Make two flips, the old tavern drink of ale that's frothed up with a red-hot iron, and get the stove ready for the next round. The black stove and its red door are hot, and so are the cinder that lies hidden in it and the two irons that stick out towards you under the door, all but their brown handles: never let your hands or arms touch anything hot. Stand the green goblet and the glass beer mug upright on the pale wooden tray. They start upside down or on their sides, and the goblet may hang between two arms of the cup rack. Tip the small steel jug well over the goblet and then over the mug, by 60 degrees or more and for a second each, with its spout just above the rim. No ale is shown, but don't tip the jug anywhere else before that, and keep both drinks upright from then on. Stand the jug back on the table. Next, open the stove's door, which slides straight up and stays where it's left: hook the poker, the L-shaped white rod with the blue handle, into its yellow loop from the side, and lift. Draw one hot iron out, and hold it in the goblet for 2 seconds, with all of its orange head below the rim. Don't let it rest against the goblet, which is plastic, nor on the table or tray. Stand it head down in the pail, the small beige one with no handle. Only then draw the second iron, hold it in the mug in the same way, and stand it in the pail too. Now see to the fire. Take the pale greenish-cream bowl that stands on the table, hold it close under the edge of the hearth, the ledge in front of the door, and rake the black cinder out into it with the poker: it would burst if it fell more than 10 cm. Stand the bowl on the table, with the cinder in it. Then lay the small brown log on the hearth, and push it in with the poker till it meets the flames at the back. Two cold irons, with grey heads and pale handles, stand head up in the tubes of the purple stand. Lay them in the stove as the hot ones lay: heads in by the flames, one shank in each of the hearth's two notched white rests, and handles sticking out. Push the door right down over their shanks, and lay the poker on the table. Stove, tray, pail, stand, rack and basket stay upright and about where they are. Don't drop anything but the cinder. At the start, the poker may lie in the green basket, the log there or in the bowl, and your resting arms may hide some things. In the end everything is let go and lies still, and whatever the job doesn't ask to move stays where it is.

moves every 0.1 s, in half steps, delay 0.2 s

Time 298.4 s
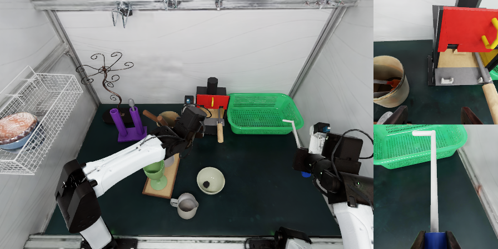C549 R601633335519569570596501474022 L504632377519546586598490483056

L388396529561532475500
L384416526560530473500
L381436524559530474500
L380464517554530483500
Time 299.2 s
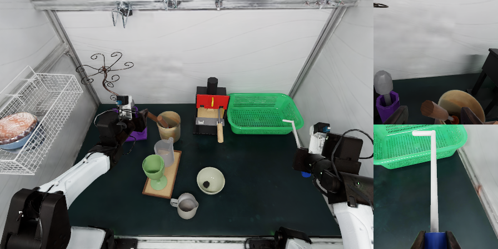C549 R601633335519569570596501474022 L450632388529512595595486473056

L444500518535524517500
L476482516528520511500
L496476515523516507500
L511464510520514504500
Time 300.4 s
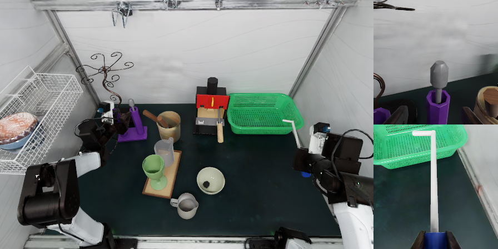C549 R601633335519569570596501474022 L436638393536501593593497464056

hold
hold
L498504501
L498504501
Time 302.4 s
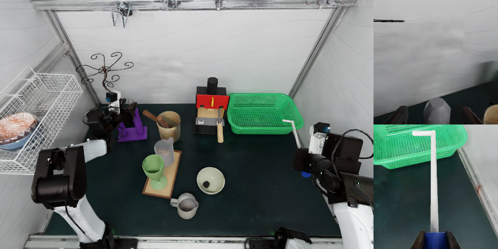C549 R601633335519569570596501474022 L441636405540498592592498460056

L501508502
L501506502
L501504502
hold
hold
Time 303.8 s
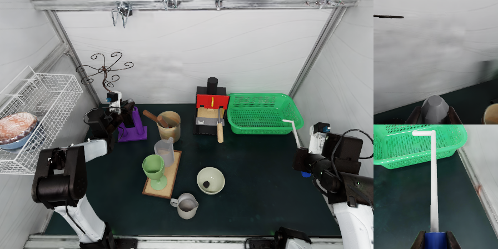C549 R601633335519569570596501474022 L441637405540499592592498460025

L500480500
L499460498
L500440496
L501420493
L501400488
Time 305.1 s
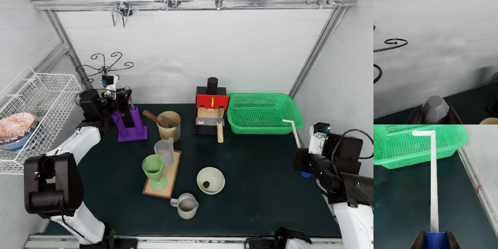C549 R601633335519569570596501474022 L441621408539509592592494461025

L503352474520500499490
L503352474521502499490
L503356474520502499490
L504358476520502499490
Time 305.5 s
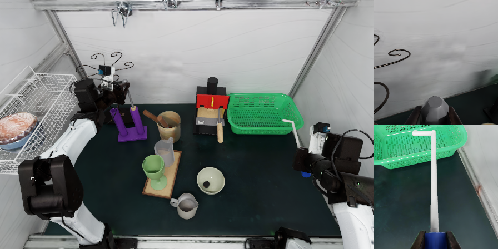C549 R601633335519569570596501474022 L440611409539510592592493462025

L501362473519500498490
L500378471514500498490
L497406466506498495490
L494424463501498493490
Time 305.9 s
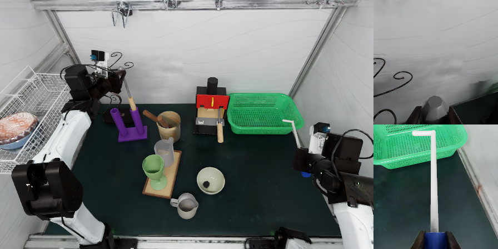C549 R601633335519569570596501474022 L440596408539506592592494462025

L490450460494496492490
L488462457489494490490
L485474445481492489490
L479480437474488488490
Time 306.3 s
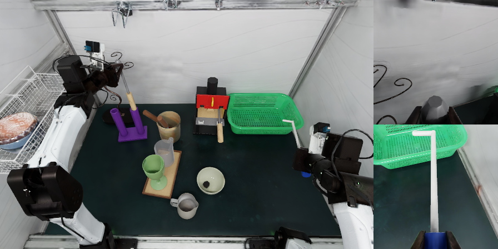C549 R601633335519569570596501474022 L440591406538510592592488463025

L469506422463484491490
L463532413454482496490
L462566407445478495490
L462588407441478497490
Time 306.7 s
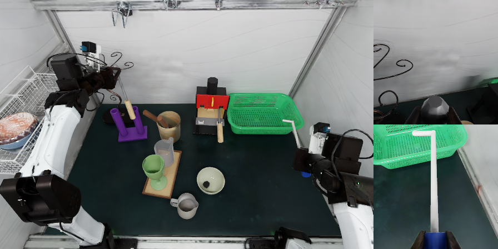C549 R601633335519569570596501474022 L437594399533526591593478472025

L465604408440476495490
L465616408439474493490
L467624407439472493490
L468624409439472493490
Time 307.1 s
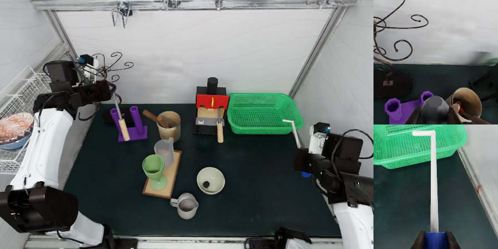C549 R601633335519569570596501474022 L433609388525552582595471490025

L469624411442472494490
L469622411443470496490
L468622409445470497490
L468620409446468499490
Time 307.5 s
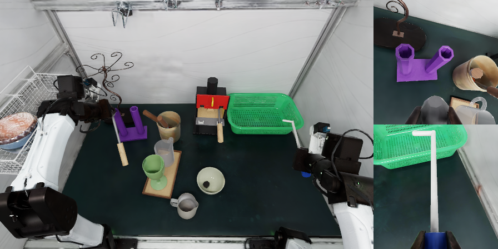C549 R601633335519569570596501474022 L428631378517576563594469512025

L467618412447466501490
L467614412447464501490
L465616421450460502490
L463624427452458501490
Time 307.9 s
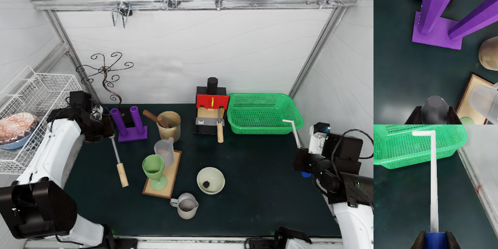C549 R601633335519569570596501474022 L424651367509590542591476533025

L465632430452458501490
L466630430453458503490
L472614440461464505490
L475602448467468505490
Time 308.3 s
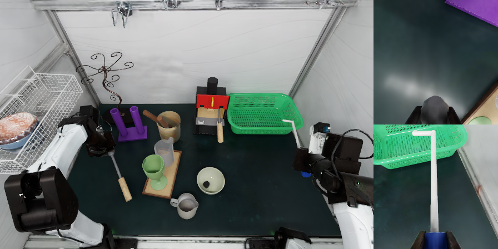C549 R601633335519569570596501474022 L420671357503598518584488554025

L483582459478476504490
L488570466483482501490
L494550469487488500490
L498538472488494499490
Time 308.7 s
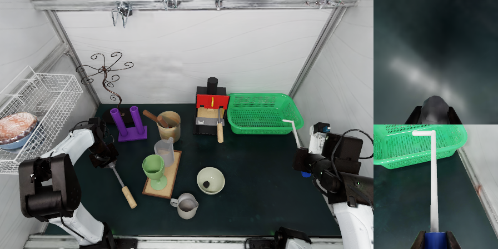C549 R601633335519569570596501474022 L417686353499600506577497564025

L497524475490496498490
L496516473491496500490
L496512473491496500490
L497510470490496498490
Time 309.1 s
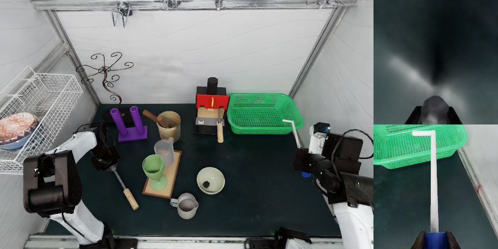C549 R601633335519569570596501474022 L417689353500600505576497564025

L497510470490496498490
L499510470490496498490
L501508473491496500490
L502502481493498499490
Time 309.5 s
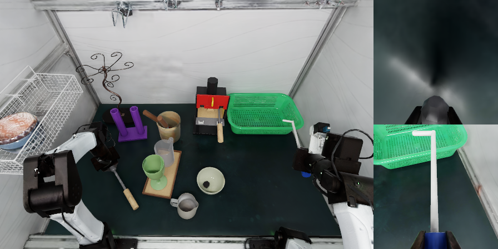C549 R601633335519569570596501474022 L417690351500600504576498565025

L501498488
L499498494
L498498496
hold
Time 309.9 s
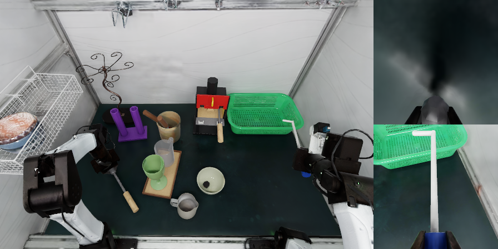C549 R601633335519569570596501474022 L417691349500600501575499566025

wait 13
L504502503498502496490
L504506503497502493490
L503520505497500493490
L500534509496500491490
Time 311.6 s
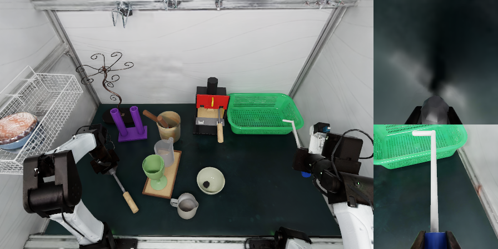C549 R601633335519569570596501474022 L417691349500600500575499566025

L503534505495500494490
L503528505496502495490
L504516505
L506512504
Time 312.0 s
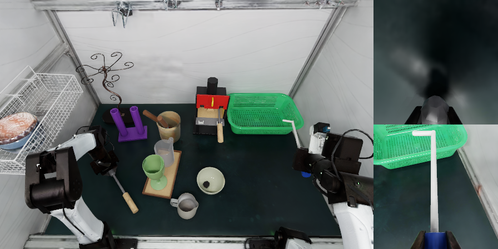C549 R601633335519569570596501474022 L416694349502600497574500567025

L506512504
L506512504
L506512504498502496530
L506512504498502496530
L506510504498502496525
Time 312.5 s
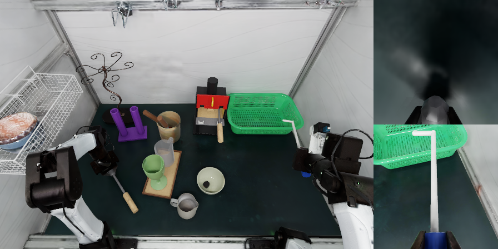C549 R601633335519569570596501474022 L416695349502600497574500567029

L504506505
L503502505
L501500506
L500498504
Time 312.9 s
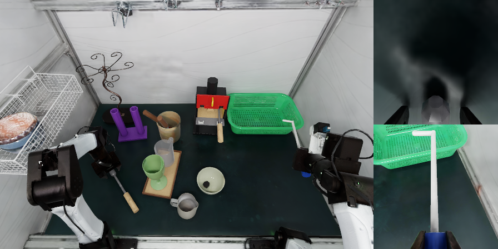C549 R601633335519569570596501474022 L417696349504600496575500567054

hold
hold
hold
hold
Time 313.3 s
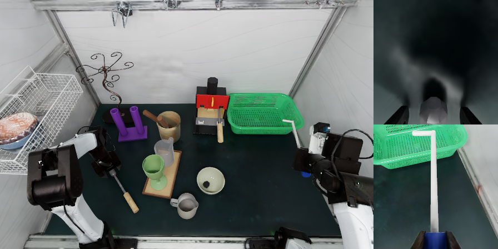C549 R601633335519569570596501474022 L416696349504600497575499566054

L501484493
L501470488496500500500
L499442489496498502500
L495418494497496504500
L499420483500490513500
L503430470501482521500
L526450439507474532500
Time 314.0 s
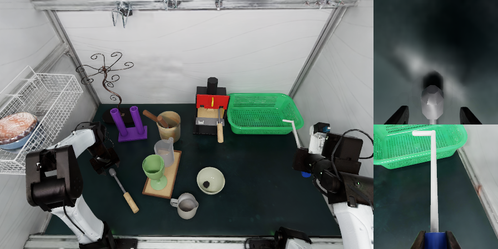C549 R601633335519569570596501474022 L416688351503600498574499567054

L545462419512468539500
L564476388522468541500
L568478381531468541500
L562486388539470535500
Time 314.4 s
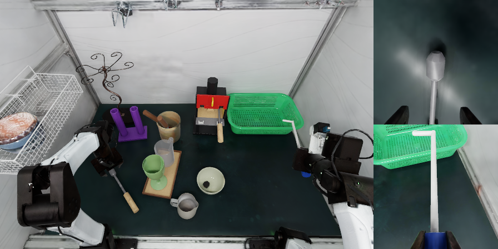C549 R601633335519569570596501474022 L425681341488599503570507571054

L554492404542472529500
L540502421542472524500
L532508432541474520500
L523516445540480523500
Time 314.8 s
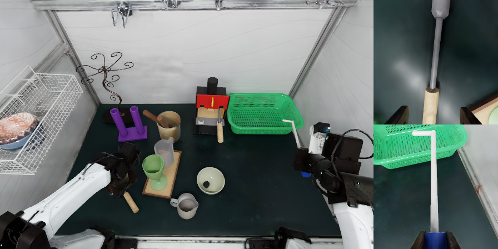C549 R601633335519569570596501474022 L441679324476595522569500573054

L518520449538486524500
L513526458534498524500
L511528466529506524500
L492526479521506521500
